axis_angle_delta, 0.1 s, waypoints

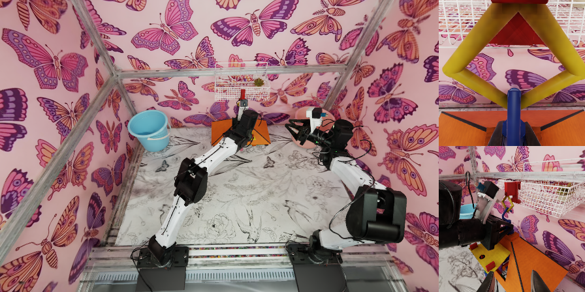R 427 -229 336, 66 76 0, 75 -66 -2, 30. L 567 -46 264, 97 -2 -25, -2 -100 1, 15. Camera -118 65 872, 63 0 -78, -2 -100 -2

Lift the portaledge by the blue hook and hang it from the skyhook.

right position: 0.0 0.0 0.0; rotation: -0.42 -0.36 -0.83 1.0; gripper: 3.0
left position: 0.2 0.2 -0.4; rotation: 0.55 0.75 -0.38 1.1; gripper: 4.2
